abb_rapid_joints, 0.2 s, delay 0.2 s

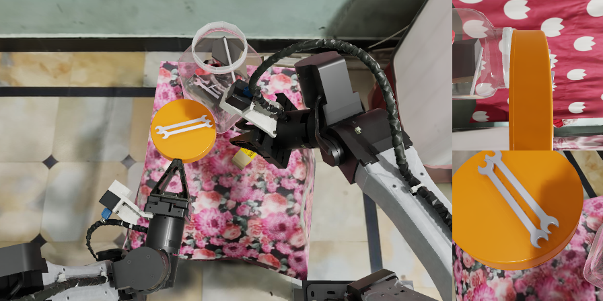R joints 23 78 61 -37 -38 -34, 270 -51 292, 19 75 -64, 95 -31 -8, 28. L joints -75 92 13 82 -66 -86, 222 54 257, 99 -14 3, -3 -1 100, 19. Camera 32 -37 919, 32 1 -95, 0 -100 -1
T_ROB_R: MoveAbsJ [23.2,78.0,61.2,-37.0,-37.8,-33.8], vmax, fine, tool0;
T_ROB_R: g_MoveTo 28.4;
T_ROB_L: MoveAbsJ [-74.7,91.6,13.4,81.7,-66.5,-86.3], vmax, fine, tool0;
T_ROB_L: g_MoveTo 19.4;

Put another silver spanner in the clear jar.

T_ROB_R: MoveAbsJ [23.0,77.0,62.6,-31.7,-39.5,-32.9], vmax, fine, tool0;
T_ROB_R: g_MoveTo 29.0;
T_ROB_L: g_MoveTo 0.0;
